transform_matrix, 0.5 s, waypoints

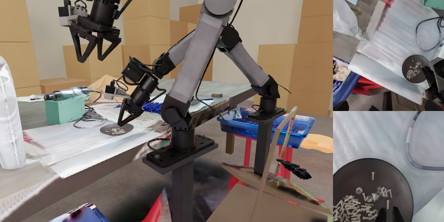R 286 274 30, 28 56 -78, 90 -44 0, 9. L 199 391 261, 34 23 -91, 58 -82 1, 92. Camera -369 628 267, 73 -63 -27, -66 -75 -2
right matrix: 0.343 0.896 0.281 0.286 0.697 -0.444 0.563 0.274 0.629 0.003 -0.777 0.030; gripper: 0.009
left matrix: 0.742 0.577 0.343 0.199 0.528 -0.817 0.232 0.391 0.414 0.009 -0.910 0.261; gripper: 0.092

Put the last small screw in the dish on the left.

right matrix: 0.501 0.799 0.334 0.297 0.591 -0.597 0.542 0.212 0.632 -0.075 -0.771 0.106
left matrix: 0.741 0.576 0.344 0.199 0.527 -0.817 0.233 0.391 0.415 0.009 -0.910 0.261
